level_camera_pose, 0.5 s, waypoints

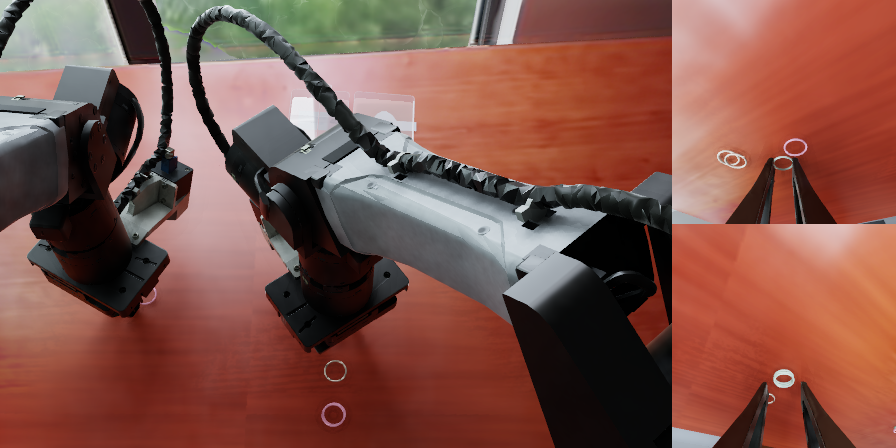R 0 678 285, 0 100 0, 83 0 56, 34. L -198 683 314, -1 100 -1, 86 0 -50, 20. Camera 696, 0 87 50, 100 0 0
R500670321500600500583500556034 L451671329499600499586500450020

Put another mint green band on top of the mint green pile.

R503664322500600500583500556035 L453663328500600499587499450016
